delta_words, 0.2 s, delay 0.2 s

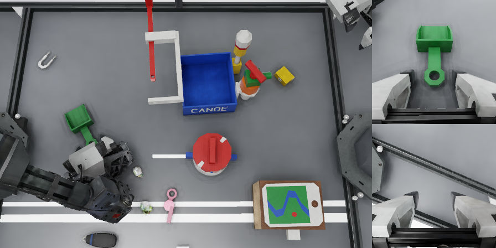R 364 658 393, 2 99 -13, -36 13 92, 45. L -240 808 190, -45 49 74, 86 1 52, 51. Camera 821, -1 96 29, 100 1 0

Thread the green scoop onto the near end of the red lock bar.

R right 0 open 1 L away 1 close 51
